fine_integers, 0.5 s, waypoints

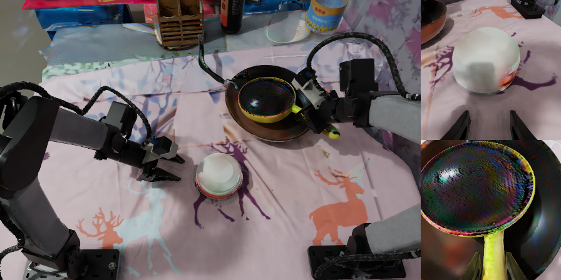R 358 -238 74, 48 37 -80, 63 -78 1, 30. L 221 87 36, -17 -88 -45, -98 18 1, 46. Camera -78 9 722, 49 -1 -87, -2 -100 0
35841,-23823,7420,-26405,-9375,-8978,2950,22143,8717,3551,13813,-16426,8374,4603

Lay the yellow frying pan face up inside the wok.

36447,-23916,7052,-26471,-9234,-9045,0,22120,8685,3621,13787,-16415,8356,4578
